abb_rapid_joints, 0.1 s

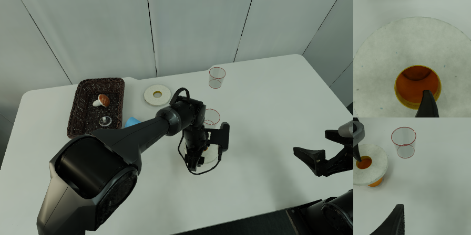R joints 8 17 -30 4 57 -4, 143 -270 281, 73 20 -66, 24 -97 -4, 100. L joints -48 119 -84 -11 55 72, 247 -32 114, -8 -17 -98, -91 41 0, 63. Camera 1 96 711, 55 -13 -83, -22 -98 0
T_ROB_R: MoveAbsJ [8.2,17.0,-29.9,3.6,57.4,-4.0], vmax, fine, tool0;
T_ROB_R: g_MoveTo 99.8;
T_ROB_L: MoveAbsJ [-48.1,118.5,-83.7,-10.9,55.2,71.5], vmax, fine, tool0;
T_ROB_L: g_MoveTo 63.3;

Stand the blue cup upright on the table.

T_ROB_R: MoveAbsJ [12.7,33.7,-33.4,3.3,51.6,-4.8], vmax, fine, tool0;
T_ROB_L: MoveAbsJ [-46.4,113.3,-82.0,-12.4,57.9,67.0], vmax, fine, tool0;
T_ROB_L: g_MoveTo 63.7;
